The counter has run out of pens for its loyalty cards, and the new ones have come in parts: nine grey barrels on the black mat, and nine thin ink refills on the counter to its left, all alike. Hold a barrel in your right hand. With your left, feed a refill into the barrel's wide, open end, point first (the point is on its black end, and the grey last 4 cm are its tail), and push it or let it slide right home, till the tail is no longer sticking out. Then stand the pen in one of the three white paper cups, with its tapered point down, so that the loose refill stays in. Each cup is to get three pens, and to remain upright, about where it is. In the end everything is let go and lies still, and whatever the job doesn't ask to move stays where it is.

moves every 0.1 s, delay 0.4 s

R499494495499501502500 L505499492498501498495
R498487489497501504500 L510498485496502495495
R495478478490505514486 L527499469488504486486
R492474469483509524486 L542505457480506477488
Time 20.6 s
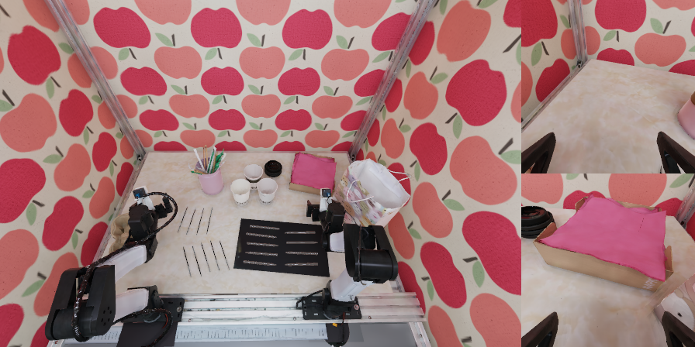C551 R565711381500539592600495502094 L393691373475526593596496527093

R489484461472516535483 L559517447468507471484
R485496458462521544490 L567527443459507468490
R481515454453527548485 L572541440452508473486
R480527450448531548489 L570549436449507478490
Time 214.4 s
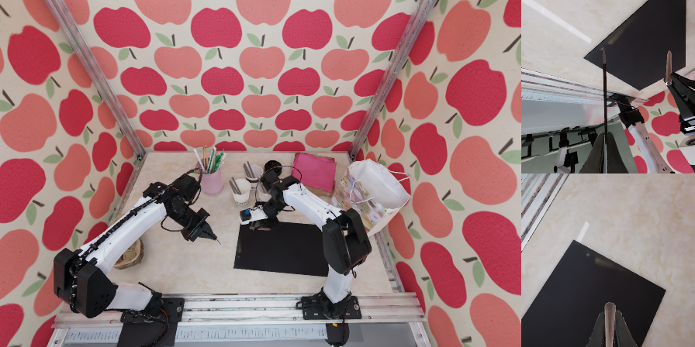C551 R493698342442578476457495590008 L465680325562575477564469570002

R490478500513492516494 L516485504501506485499
R493482502508496510494 L508485502501503488499
R496487503505498506494 L506484501502502489499
R498491504503499504494 L506485500501502491499
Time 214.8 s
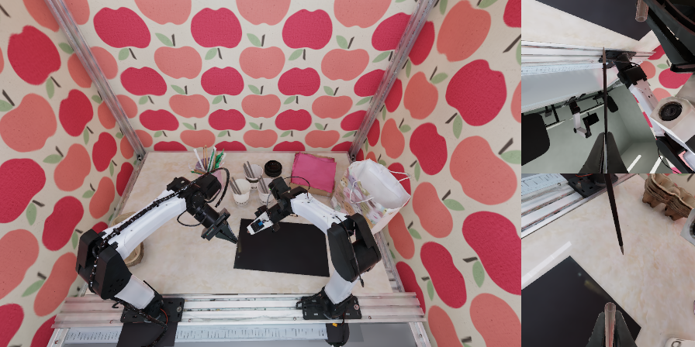C551 R489696338423559474445462575008 L482673321571555456569457558002

R499493503503499503494 L505486500501502491499
R499493503502500502494 L505486500501502492499
R499493503 L505486500501501492499
R499494503 L504488500501501493499
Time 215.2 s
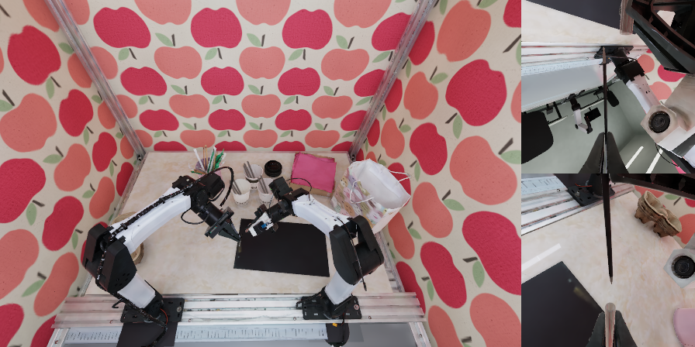C551 R487693338419553474446452569008 L483673321573551454568454557002

R499494503 L503491501501501495499
R499495503 L502493500501501497499
R499496503 L501496500
R499497502
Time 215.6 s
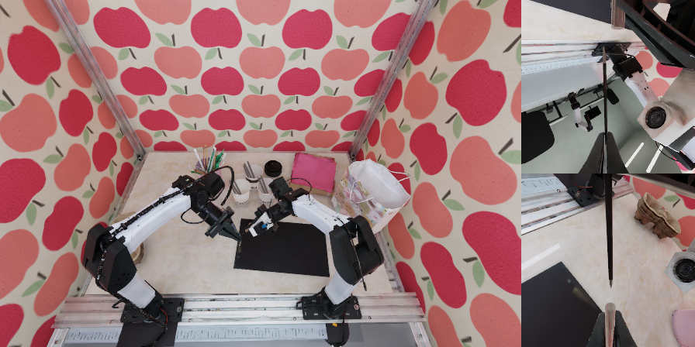C551 R487692338419553474446451568008 L484671321574549454567451556002

R499497503
R499497502
R499498502
hold
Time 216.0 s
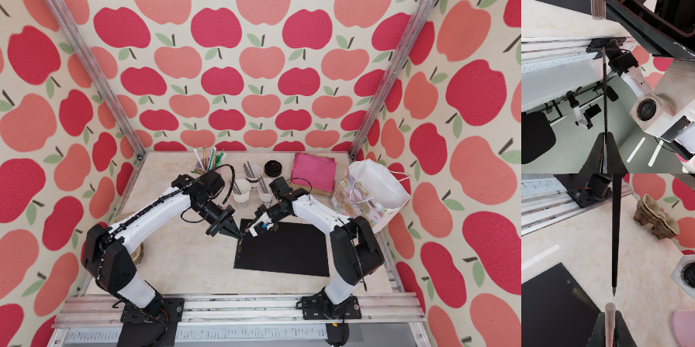C551 R487692338419552474446450568008 L485669321576546453566448554002

hold
hold
R500495495
R500490490
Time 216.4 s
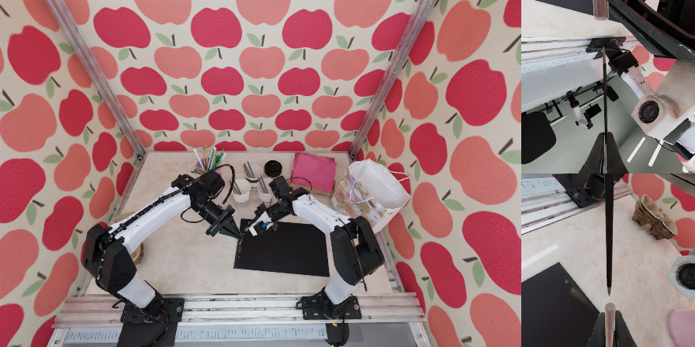C551 R487691338419552475447450568008 L485669321575546453566448554002

R500488489
R500490489
R501498490
R501502492497500498494
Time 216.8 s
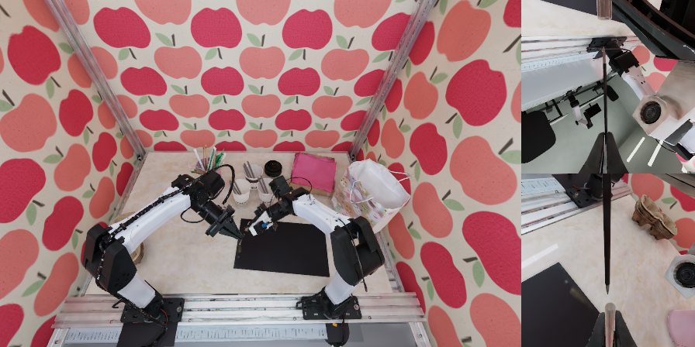C551 R487690338418552475447449568008 L485669321575546453566448555002

R502504493497500498494
R502505494497500498494
R502505494497500498494
R502506495497500497494
